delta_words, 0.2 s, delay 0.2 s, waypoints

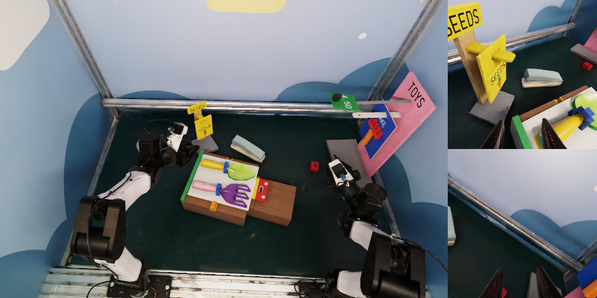R 349 766 465, -31 1 95, 84 -48 27, 33. L -124 790 551, 67 36 64, 72 -15 -67, 41. Camera 963, -1 83 56, 100 1 0

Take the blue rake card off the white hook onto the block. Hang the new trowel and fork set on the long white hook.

R right 130 up 1 near 18 tipnear 13 cw 13 tipleft 24 open 1 L right 29 down 1 near 105 tipnear 23 ccw 19 tipleft 20 open 1
